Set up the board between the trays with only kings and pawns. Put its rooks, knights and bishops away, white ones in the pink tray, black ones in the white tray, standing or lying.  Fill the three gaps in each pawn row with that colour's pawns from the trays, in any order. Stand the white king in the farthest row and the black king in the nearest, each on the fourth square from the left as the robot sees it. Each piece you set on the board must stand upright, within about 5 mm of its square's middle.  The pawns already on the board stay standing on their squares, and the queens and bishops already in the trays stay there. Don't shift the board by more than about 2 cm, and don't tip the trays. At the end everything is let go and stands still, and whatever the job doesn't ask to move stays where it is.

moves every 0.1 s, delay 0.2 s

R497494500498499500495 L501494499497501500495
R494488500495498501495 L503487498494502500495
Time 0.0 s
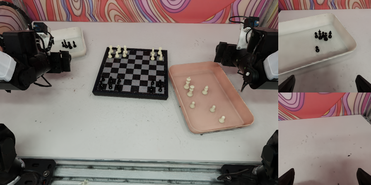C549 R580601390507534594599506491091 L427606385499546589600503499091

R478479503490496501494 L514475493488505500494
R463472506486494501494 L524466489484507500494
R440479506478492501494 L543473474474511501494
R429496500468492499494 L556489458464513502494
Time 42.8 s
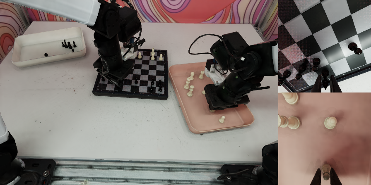C549 R556617337495596526599501517011 L483613357506599511586501448009

R500500500500500500495 L500498500500500500495
R500500500500500500495 L500498500500500500495
R500500500500500500495 L500498501500500500495
R500500500500500500495 L501498501500500500507
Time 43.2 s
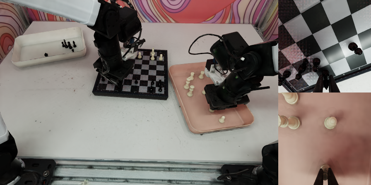C549 R556617337495596526599501517007 L483613357506599511586501448008

R500489500500500500507 L501489501
R500479500 L501480501
R498455503500499500500 L501465502
R494434508501498500500 L500453502
R485436516501493500500 L492458506501499499500
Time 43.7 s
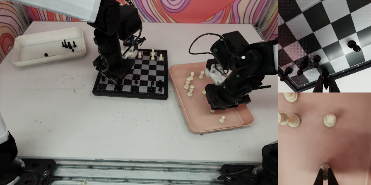C549 R556613337495597525599500517008 L483610357505599510586501448008

R479450518498488499500 L483467509501497499500
R467476526495481497500 L467481517501495500500
R456491537495475497500 L457489525500494500500
R445496550498470498500 L447490537502493499500
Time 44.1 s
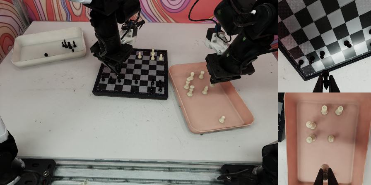C549 R551595347493596528597500524008 L480601361505599510587500451008

R439494558500467500500 L441490546503492499500
R434491563502465502500 L438491551503492499500
R433490563502464502500 L437496552501492499500
R436492557501465501500 L437500550500493500500
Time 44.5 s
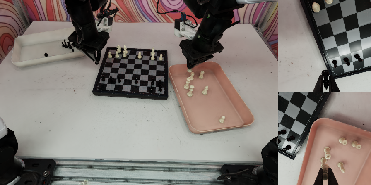C549 R534597367488597521586500551008 L460598375503599511593501464008

R439494551500465500500 L437501548500493500500
R448497539498469500500 L442503544500494500500
R457499528497472499500 L447506541500495499500
R471513512496479499500 L458520533499496499500
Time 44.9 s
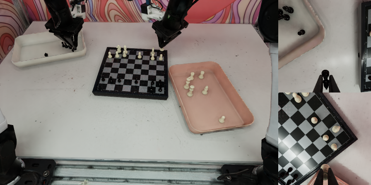C549 R515596392479596520565498576008 L438599394502599512597501477008

R480525502495484498500 L467533526499498499500
R490534491495489498500 L481538516
R491534492497493499500 L490536513501500499500
R492526494499496501500 L498525512503501500500
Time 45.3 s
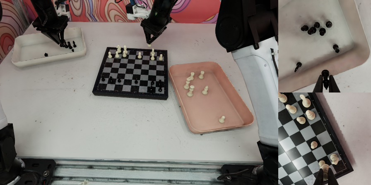C549 R509603397478597514552499585008 L424608402501600509598500482008

R490517498501497502500 L501520508503501500500
R489508501502498503500 L501517505
R490506500501498503500 L501515503
R491503498500498502500 L501512502
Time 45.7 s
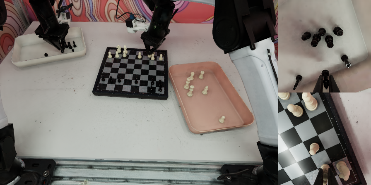C549 R509611396479597512550500586008 L424613405501599511598501482008

R492502496 L501509502
R493502495 L501507501
R493502495 L501507501
R493502494 L501507500
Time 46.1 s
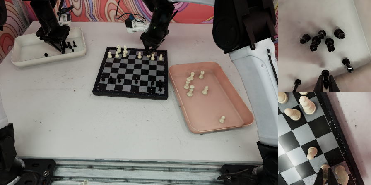C549 R509612397478597513550499587008 L424615405501599511598501482008

R494502494 L501507500
R494502495 L501506500
R496502496 L501504500
R499502498 L501502500
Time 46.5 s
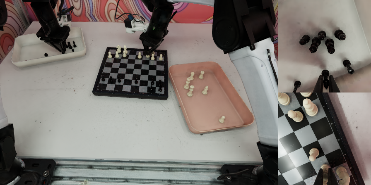C549 R507612397477596513549500587008 L424616405501599511598501482008

hold
hold
hold
hold
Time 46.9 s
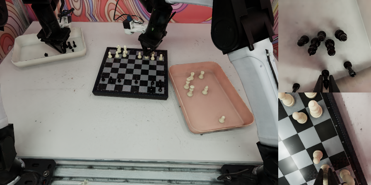C549 R507612396477597512549501587008 L424617405501599511598501482008

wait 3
R501501500 L501501500
R500502499 L500503500
R500502499501500500514 L500503500500500500514
R501503499500500500511 L500502500500500500510
R501502499500500500506 L500501501500500500505
hold
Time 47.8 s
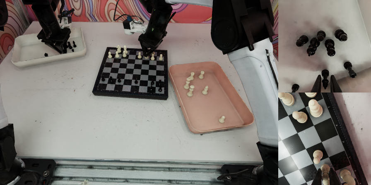C549 R507613395477597511549501587019 L424617405501599511598501482020

hold
hold
hold
R499489501 L500490500
R499479501 L500479500
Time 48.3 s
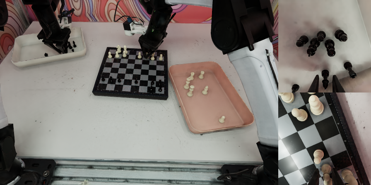C549 R507614395477597511549501587019 L424617405501599511598501482019

R499458501 L500459501501498500500
R499440502 L500441503502497500500
R497443501502505502500 L499445505504488500500
R497461496499509501500 L498456504504480499500
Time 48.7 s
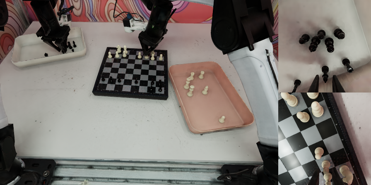C549 R506604397476596514549499587019 L424611406501599511598501482019

R493488493497521502500 L497473504506465500500
R484495498500532505500 L495479509509454501500
R472498506507547509500 L494480518514441505500
R464488516516559512500 L493480524517431508500
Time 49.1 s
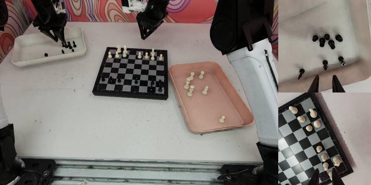C549 R504597397476596516559501580019 L424605408499599514600500507019

R461483526524564513500 L491483526517430510500
R462484532528565514500 L489488527516432511500
R473492532526558511500 L486505518511442511500
R484505530522551508500 L485517507506451510500
